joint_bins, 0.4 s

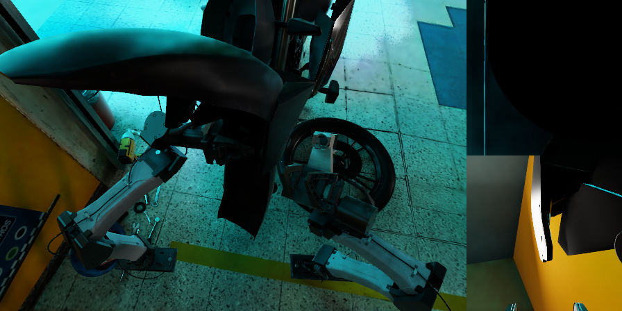R joints 53 55 53 69 -22 96, 73 -107 889, -8 52 85, 46 78 -43, 38. L joints -40 81 84 25 61 -40, 177 -35 818, -24 -94 23, -92 30 25, 47. Camera -105 -13 1268, 49 3 -87, 5 -100 -1

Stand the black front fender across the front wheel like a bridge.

147 153 169 102 136 106 102 128 128 128 129 128 128 10
